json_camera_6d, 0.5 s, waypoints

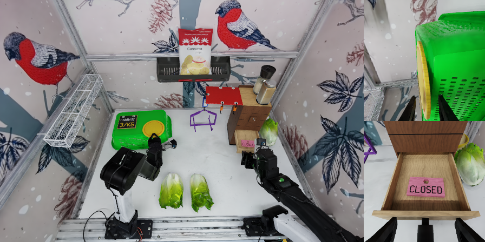R 346 162 834, 7 -31 95, 100 7 -5, 79. L -156 90 956, -18 -61 77, 4 78 63, 29. Camera 884, -1 -66 -75
{"right": {"position": [0.346, 0.162, 0.834], "rotation": [0.047, -0.949, -0.312, 0.996, 0.066, -0.052], "gripper": 0.079}, "left": {"position": [-0.156, 0.090, 0.956], "rotation": [0.982, -0.144, 0.122, 0.036, 0.777, 0.629], "gripper": 0.029}}

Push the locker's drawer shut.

{"right": {"position": [0.348, 0.086, 0.864], "rotation": [0.025, -0.754, -0.657, 0.998, 0.054, -0.024], "gripper": 0.078}, "left": {"position": [-0.156, 0.091, 0.956], "rotation": [0.982, -0.144, 0.123, 0.036, 0.776, 0.629], "gripper": 0.028}}
